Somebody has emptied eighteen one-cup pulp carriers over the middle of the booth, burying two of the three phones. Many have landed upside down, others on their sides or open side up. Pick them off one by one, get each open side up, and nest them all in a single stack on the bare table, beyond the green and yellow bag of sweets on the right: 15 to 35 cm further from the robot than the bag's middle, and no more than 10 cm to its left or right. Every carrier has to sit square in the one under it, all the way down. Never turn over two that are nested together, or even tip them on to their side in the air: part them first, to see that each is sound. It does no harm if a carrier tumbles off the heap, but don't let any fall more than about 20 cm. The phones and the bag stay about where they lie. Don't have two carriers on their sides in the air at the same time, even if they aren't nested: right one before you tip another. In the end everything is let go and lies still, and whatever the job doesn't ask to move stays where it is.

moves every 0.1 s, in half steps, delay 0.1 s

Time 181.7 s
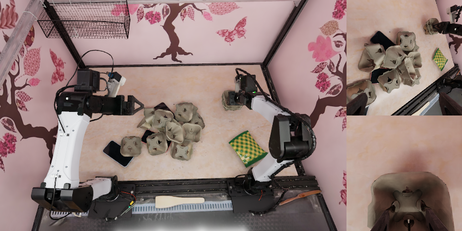C561 R578706392496582558600503503045 L463656346559571538581449472092

R439430446496500505500
R442458440487500509500
R443466437482502514500
R441466438482500518500
R431462436481500521500
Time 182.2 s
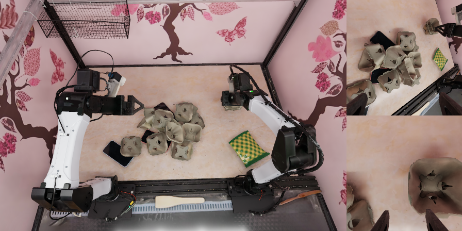C561 R565698383489585552599509505045 L463656346559571538581449472092

R427462436483498524500
R423466432481496525500
R447468449488498520500
R447470449486498521495
R441470447486498521495
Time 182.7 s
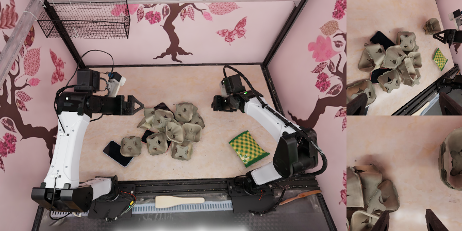C561 R553697373478588541597522505044 L463656346559571538581449472092

R425470437483496524494
R441468450489496519494
R444468448488498520494
R441468445486498521494
R428470434483496524494
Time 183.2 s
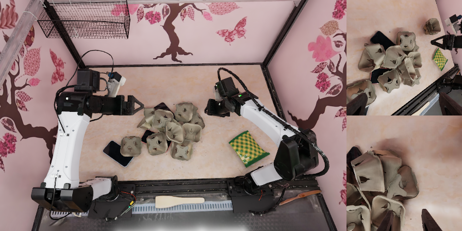C561 R542697364468589532594533503034 L463656346559571538581449472092

R446470447487496518495
R446472447488496520500
R443474441483496520500
R429474431481494523500
R447474444485496519500
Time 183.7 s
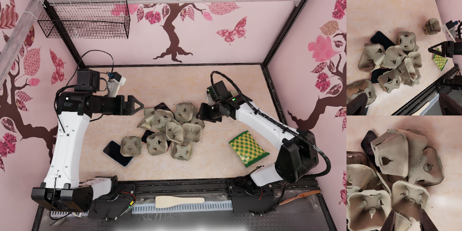C561 R529695355457587523590544502029 L463656346559571538581449472092

R454476449487498518500
R458478454487498518500
R455478451489496519500
R457480455489494517500
R465480462492496515500
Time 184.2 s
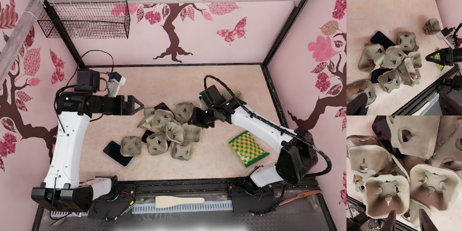C561 R520695347449585514585552498029 L463656346559571538581449472092

R474480471493496513500
R477484473495496512500
R481486476496496509500
R480490474496496509500
R480490474497496508500
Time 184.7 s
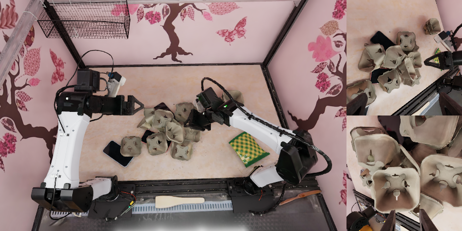C561 R516694344444582510582557496029 L463656346559571538581449472092

R483492475497496508500
R485490479497496508500
R489486483499496507500
R493486486501496506500
R495486487502496504500
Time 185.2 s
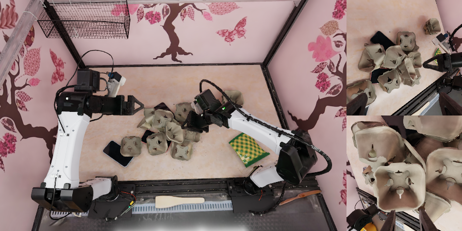C561 R513694342442581508581559495029 L463656346559571538581449472092

R497488486
R497486486502496504500
R498488487
R501490493
R500496496
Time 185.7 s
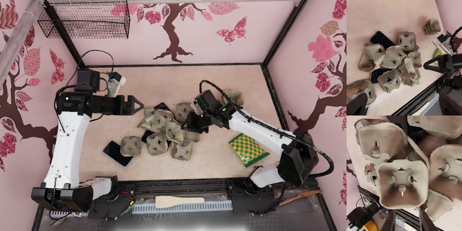C561 R513693341440580508580560496029 L463656346559571538581449472092

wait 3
R493506499
R482508500499498503500
R463528503500498504500
R448546508499500507500
R454550510
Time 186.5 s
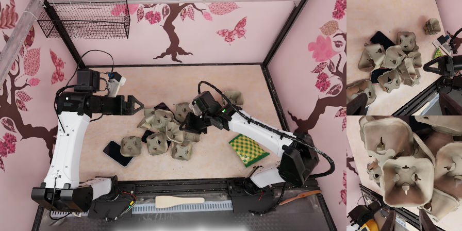C561 R510693339438578507578562498029 L463656346559571538581449472092

R458548515
R461536520503504505500
R461536520505504504500
R469536518
R475534517
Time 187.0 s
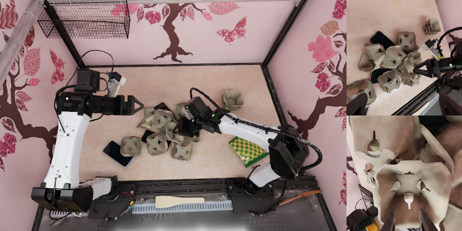C561 R503701339436577505577564498029 L463656346559571538581449472092

R480528519504504500500
R484528517504504498500
R487530518504504498500
R489528517503506496500
R490530516503506496500
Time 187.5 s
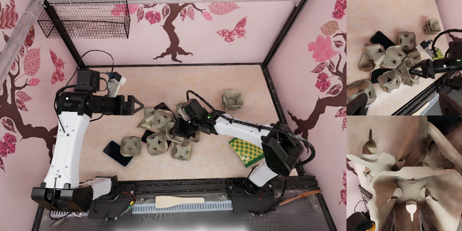C561 R499704339435576505576565498029 L463656346559571538581449472092

R492530515503504496500
R494528514503504496500
R498524514503504496515
R498520514503504496515
R497518513503504496509
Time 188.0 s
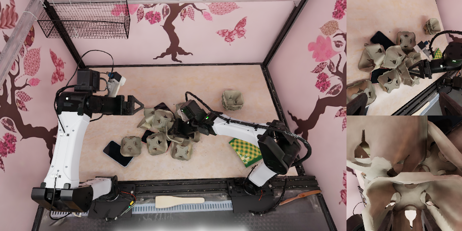C561 R498706340435576505576565498038 L463656346559571538581449472092

R499518512503504496500
R499518512503504496500
R501516511503504496500
R499508507
R500502504
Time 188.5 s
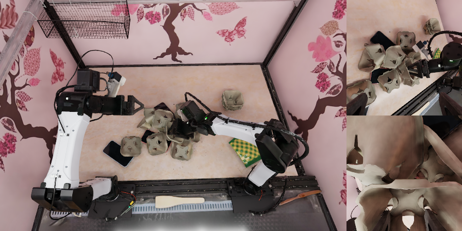C561 R498708341436577507577564497043 L463656346559571538581449472092

R499500503500502500525
R500500500500500500525
R500500500500500500513
R500500500500500500512
R500500500500500500512
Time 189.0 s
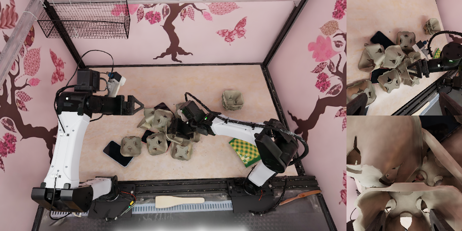C561 R498709342436577508577564497055 L463656346559571538581449472092

R500500500500500500512
R500500500500500500512
R500500500500500500512
R500500500500500500512
R500500500500500500512
R504492500500500500512 L506506499501500506500
R510484502500500500512 L513512498503498510500
R525462505499500498512 L526528498506492524500
R539442507500498496512 L535542498510484533500
R557424518503498489512 L534544501514478540500
R566410527506496486512 L524540512519472542500
R558422522506494486512 L509528522518470536500
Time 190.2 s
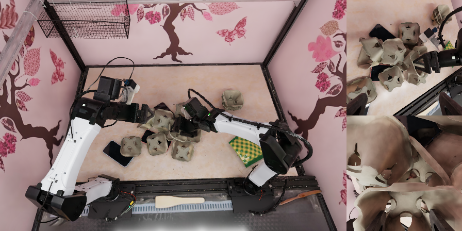C561 R503705343440580508580560496055 L472664342548580538587462469092

R571442520505492479512 L505526527519470533500
R583460518503492476512 L506524524518470531500
R591460525504494473512 L511530521516470532500
R594460531505494475512 L516536519515472535500
R593462529504492478512 L514536520517472534500
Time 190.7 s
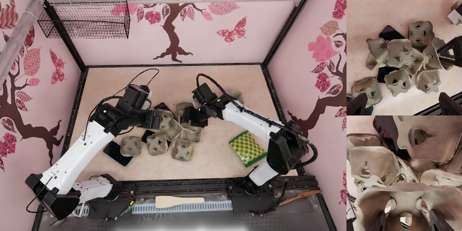C561 R516697351450586509586551498055 L478669342528584547595483474092

R594468526504492478512 L513534520518472536500
R594474526502490477512 L512534519518472536500
R592478527502490477512 L514532518520472535500
R591480528500490478512 L513528516520474535500
R592486527499492476512 L512520514522474534500
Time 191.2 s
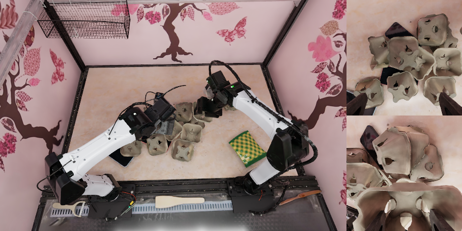C561 R533692360460591513591540500055 L486679342506585552598505481092

R593488524499492476512 L512516514522474534500
R591488523500490478512 L513514512523476536500
R593488524498490479512 L509516509521476536500
R592490527498490479511 L506516508521478536500
R591492525498492479512 L504516507521478536500
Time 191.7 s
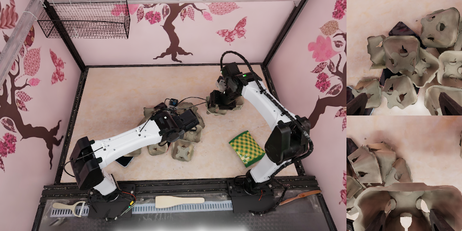C561 R549691368471595514596529502055 L494686342486581557597524490092

R591494523499492476511 L496510506519482533500
R591494523499492476511 L491504505518486527500
R587494525499492476512 L484498504516488523500
R563494513497492481511 L483490506514492520500
R556498508497492481511 L483488506513494516500
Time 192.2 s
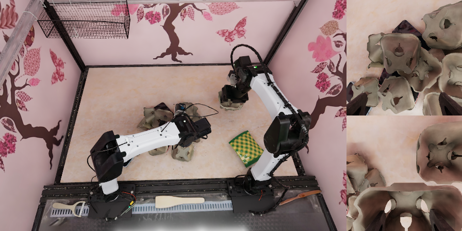C561 R566691376483597515599516504055 L497691342472576559594535499092

R550500506497494481511 L483486506510496515500
R549500509498494483511 L482486505510498515500
R549498509498496483511 L484486504510498515500
R544496507497498486511 L482488505510500515500
R534494505498498487511 L487490505508500512500
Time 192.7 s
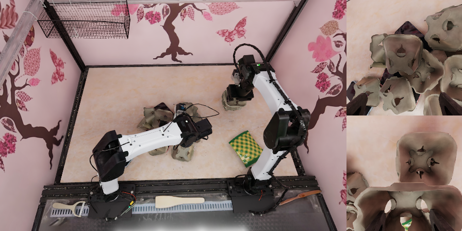C561 R574693379492599515600507507055 L496691342469574560593537501092

R525492501498498492511 L489492505506500508500
R524494499498498492511 L493496504503500505500
R525494501498498492511
R526496502500500491511
R527498504500500491511
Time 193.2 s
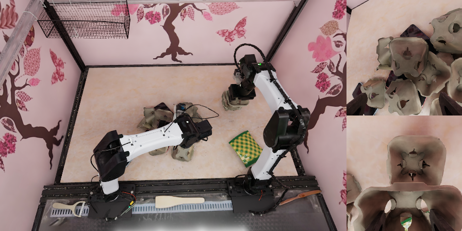C561 R577694380497599516600502508055 L495690343466570562591542503092

R522498504498500492511
R518498500497500495511
R514496497498500496511
R512492496498500496511
R512490496499500498511
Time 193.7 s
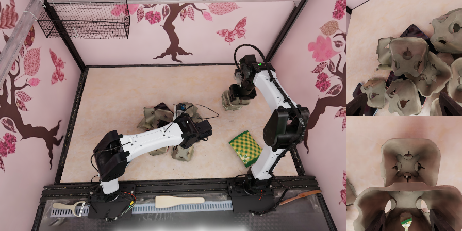C561 R579695381500599516600499509055 L495690343466570562591542503092

R511490495497500499511
R510490493497500499511
R506492495497500499511
R501496493497500499511
R500498496497500499511
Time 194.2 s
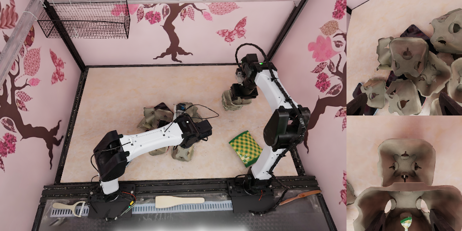C561 R580694381500599516600498509055 L495690343466570562591542503092

R501500497500500500511
R500500500500500500511
R498500501500500500511
R498500501500500500511
R498506514500500500511 L499510507
R497512529500502500511 L495520516496502497500
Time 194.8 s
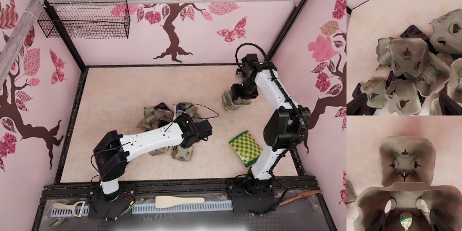C561 R580693381501599515600498509056 L495690343466570562591541503092

R494528550502502499511 L488540533495504494500
R495542561502502499511 L478558545490504494500
R496538554502502499511 L481550537491504491500
R497538542503502501511 L490536534495506489500
R497536529504502500511 L499528530498508487500
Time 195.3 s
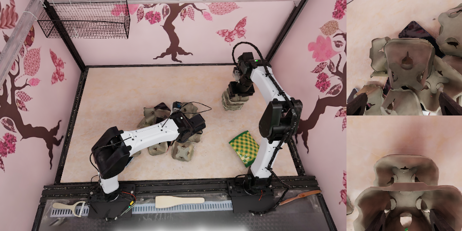C561 R580700389501599514600498509056 L491698349466573559591541500092

R496536522505502502511 L496526527499506489500
R497536517504502500511 L494518523500504491500
R497542508500502500511 L496512518501502493500
R497542504498502501511 L497510513501502493500
R498540501498502501511 L494512510
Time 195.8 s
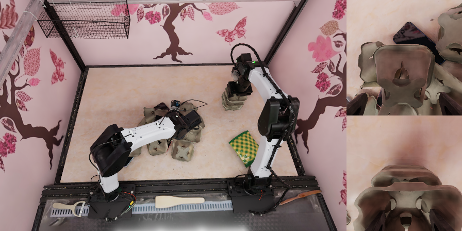C561 R580704392501599517600497509056 L491703354470575559592539498092

R499540498498502501511 L491514509
R497538499498502501511 L490512507
R497536499498502501511 L492512506
R497534499498502501511 L492514506
R499530498498502501511 L493512504501500497495
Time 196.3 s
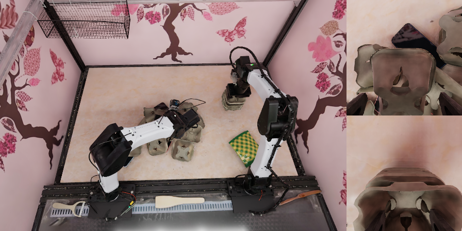C561 R580707393501599517600497509056 L490705356471575559593538497092

R498526496498502501511 L494510501499500498495
R498522496498502501511 L495508498499500498494
R497520495498502501511 L495506498499500498494
R497520495498502501511 L493506499499500498494
R497518495497502499511 L493506499499500498494
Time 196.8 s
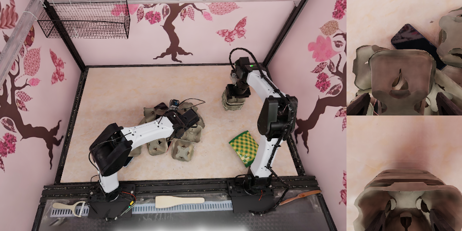C561 R580709393501598517600497509056 L490706356472575560593538497084

R498512496498502501511 L495504498499498498494
R500506500498502501511 L497498499501500497494
R500506500498500501511 L500496500501500497494
R499506498498500501511 L500496500501500497494
R499504498498500501511 L500492500501500497494
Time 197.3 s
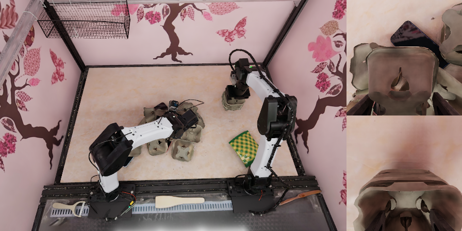C561 R580711392501599516600497508056 L489707356471576559593538497074

R499500498500500500511 L500492500502500499494
R499500498500500500511 L500492500502500499494
R499500498500500500511 L500496500502500499494
R500498500500500500511 L500498500500500500494
R500498500500500500511 L500498500500500500494
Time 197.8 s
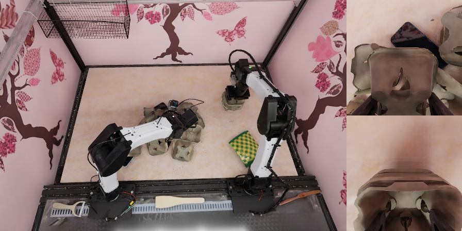C561 R580711392501599516600497508056 L489706356472576559593537497063

R500498500500500500511 L500500500500500500494
R500498500500500500511 L500500500500500500494
R500498500500500500511 L500500500500500500494
R500498500500500500511 L500500500500500500495
R500498500500500500511 L500500500500500500507
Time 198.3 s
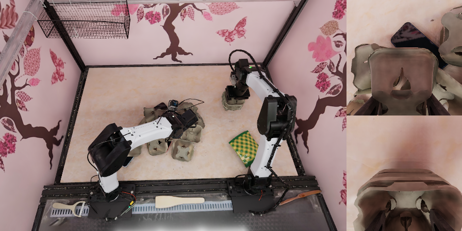C561 R580711392501599516600497508056 L489706356472576559593537497059

R500498500500500500511
R500498500500500500511
R500498500500500500511
R500498500500500500511
R500498500500500500495
R500498500500500500495
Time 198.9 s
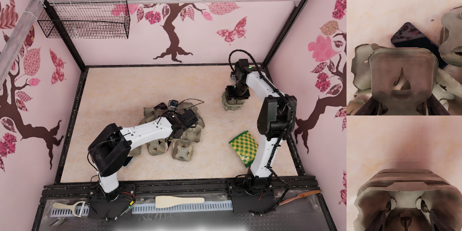C561 R580711392501599516600497508056 L489706356472576559593537497059

R500498500500500500494
R500498500500500500494
R498498501500500500494
R499498503500500500494
R500500500
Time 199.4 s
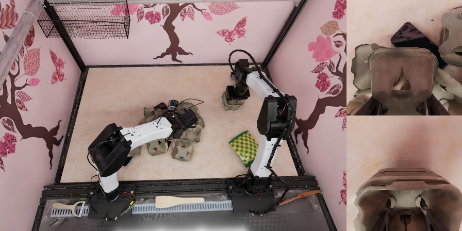C561 R580711392501599516600497508046 L489706356472576559593537497059

hold
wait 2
R500482500 L501490497
R500466500 L503478496
R490436494498500505500 L504452491501502497500
R482414487499502512500 L508426489502504495500
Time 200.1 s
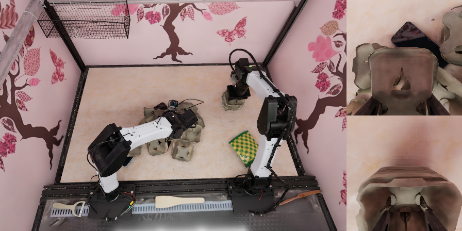C561 R580709392501599515600497508044 L489706356472576559593537497059

R460422466495502525500 L512408489504514487500
R441440445490504537500 L512404489506522481500
R445456445490502534500 L510434488504520487500
R436452445492502538500 L511450490503524485500
R426454439492502542500 L512466492503530483500
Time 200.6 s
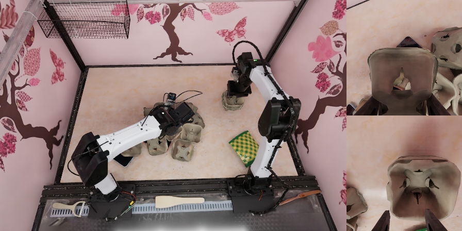C561 R574699388489599512599510504044 L490688354484574565596527492059

R429462440493502539500 L514476493503530483500
R424460435492502542500 L517464498506530477500
R421456437491502545500 L525458501509532473500
R426458443492502542500 L526466502508530476500
R420454440493502544495 L528466502509532473500
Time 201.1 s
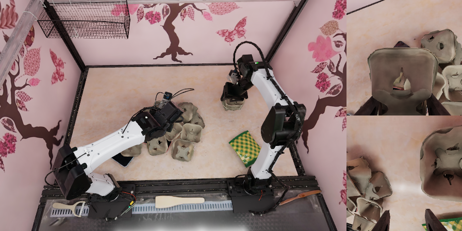C561 R563694379469595508595531500044 L488682352503574567596517477059

R418454436492502547495 L530466501511534472500
R423456441493502544494 L530470501511532472500
R421452446495502547494 L533466499511534469500
R418450445496504549494 L536464500514536466500
R425454451496502545494 L536468500514534470500
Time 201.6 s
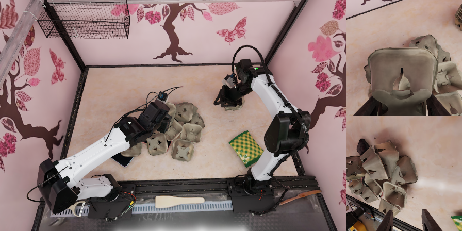C561 R551689369449586503586551494034 L488678350524570567592505462059

R420450449498502548495 L536468500515536468500
R418448450497504551500 L540464500516540465500
R429456453497502547500 L537468501515536468500
R425450455496502549500 L539462498517538467500
R423446454496504554500 L542460494518542461500
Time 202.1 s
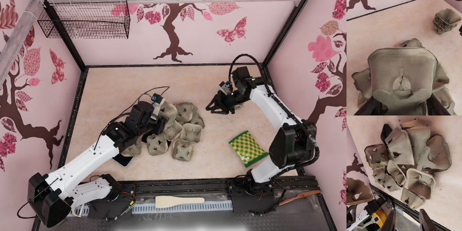C561 R539684359431572502572569488029 L489677348545563564585493448059

R435454461497502547500 L537464497518536466500
R433448460499502550500 L538462494519540463500
R430446464500502556500 L540458491522544460500
R431452457499502559500 L537460490525548456500
R433448460499500559500 L536458486527552452500
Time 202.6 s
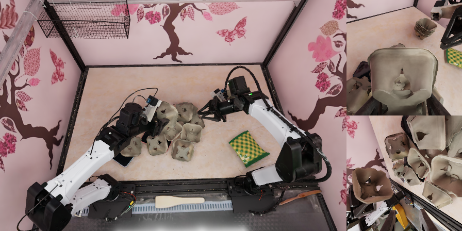C561 R528681350416554502552583479029 L490677346565551557573480434059

R442446474502502557500 L539454484529554451500
R448446482505500554500 L538452483531556451500
R458448483506500551500 L537458481534556451500
R463448485509498549500 L533468481532556452500
R470454486510498546500 L528478479529552456500
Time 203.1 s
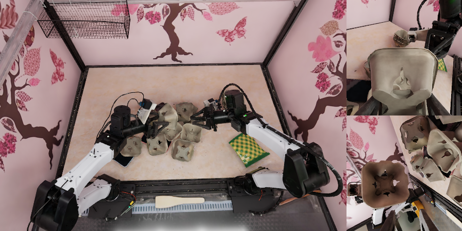C561 R519681344405531504528591469029 L492679345586529542550470419059

R475460486513498543500 L524476481530548458500
R481460489515496535500 L520466481530538467500
R485468492515496526500 L516466483528530475500
R490474494516494519500 L511466483527522482500
R493482490516494514500 L509482487520518487500
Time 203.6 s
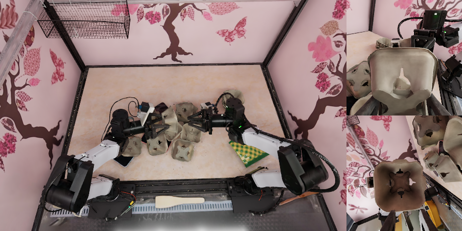C561 R516680344401514506512594467029 L494681344596510527529468410059

R496492488514494511500 L506498490513514491500
R495498487512494510500 L505504493512512492500
R495500487512494510500 L505506493510510493500
R495500487512494510500 L504504494510510493500
R497494486513494507500 L504498494511508495500
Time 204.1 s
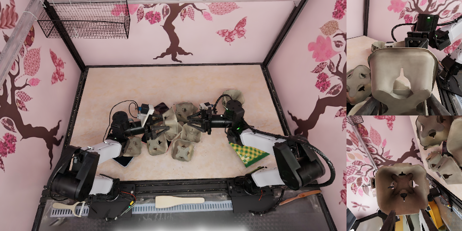C561 R515681344401511507508594468029 L495682343597505523523471407059

R497488486514494506500 L504494494509508495500
R497486486514494506500 L504492494509506495500
R497486486514494506500 L504494494507506496500
R497486486513494507500 L503496496505506497500
R497488486512494505500 L503498496504506498500
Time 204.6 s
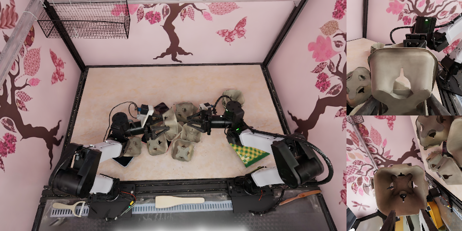C561 R515682344401510507507595469029 L495682343597503522522473406059

R498490487509496504500 L503498496504506498500
R501492493508498503500 L502496499
R501494497505500502500 L502496499
R502494499 L501496502
R500494500
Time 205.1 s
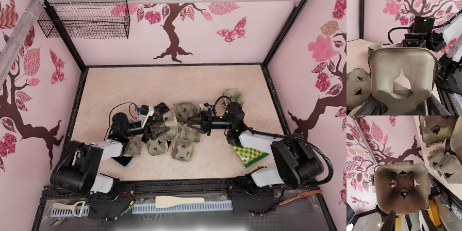C561 R515681342400508505506596472029 L495682342598502519519474405059

R502496499
hold
hold
hold
hold
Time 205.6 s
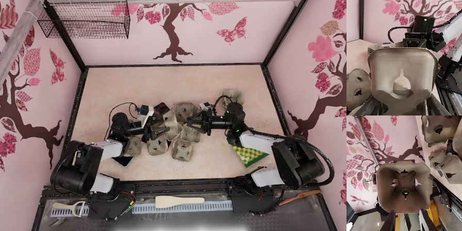C561 R515680342400507505506596474029 L495682342598502519519474405059

hold
R484498499500500500500
R467492497501500502500
R439494500502500504500
R421494509503502505500
R432494521503506505500
R440488528503510505500
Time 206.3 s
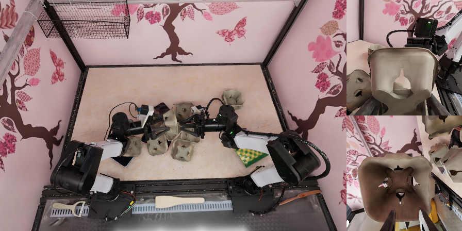C561 R506682338400508499508596474029 L495681342598502519519475405059

R445482533505512506500
R452486529503510505500
R464492527502508504500
R480492526500508504515
R486490525502508504515
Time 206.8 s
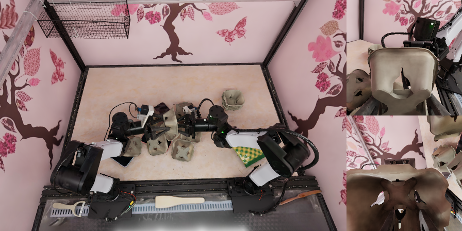C561 R498682339400507501507597475032 L495681342598502519519474405059

R489488522502506504508
R489492519499506503500
R491492518
R490492516
R491492513
